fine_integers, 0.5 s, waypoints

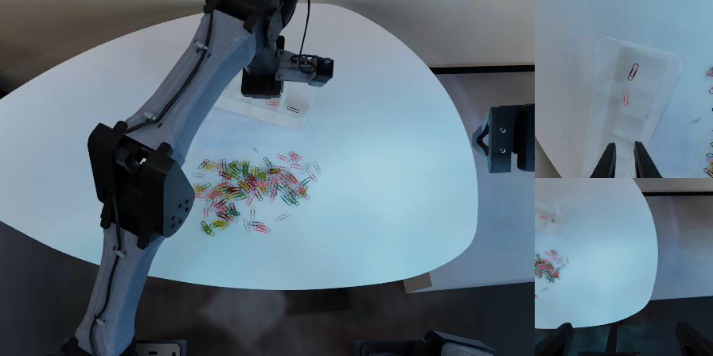R 270 -293 301, 47 -1 -88, 2 -100 2, 92. L 481 3 109, 25 -13 -96, -96 8 -26, 19. Camera 60 6 695, 37 0 -93, 0 -100 0
26956,-29265,30107,30348,426,7551,9200,48096,294,10875,-20302,22280,-4085,1855

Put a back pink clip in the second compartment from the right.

26953,-29247,30126,30351,431,7566,9200,38429,-3022,6273,-15649,26819,-1093,1890
